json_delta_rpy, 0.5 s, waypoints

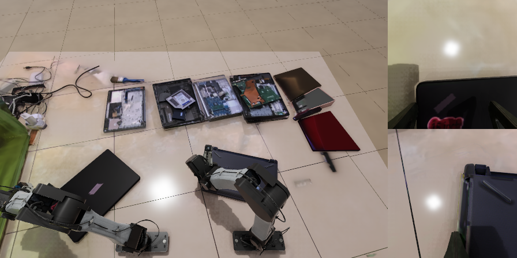R 331 -36 32, 69 -9 -72, -13 -99 0, 0. L 164 640 46, 44 14 -89, 75 -60 28, 87. Camera -99 30 948, 57 -1 -82, -1 -100 0

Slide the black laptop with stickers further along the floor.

{"right": {"position": {"x": -21.1, "y": -73.7, "z": -16.8}, "rotation": {"roll": -4.3, "pitch": 3.3, "yaw": -0.7}}, "left": {"position": {"x": 19.8, "y": -23.8, "z": -15.2}, "rotation": {"roll": -3.1, "pitch": 1.2, "yaw": -2.3}, "grip": 0.93}}
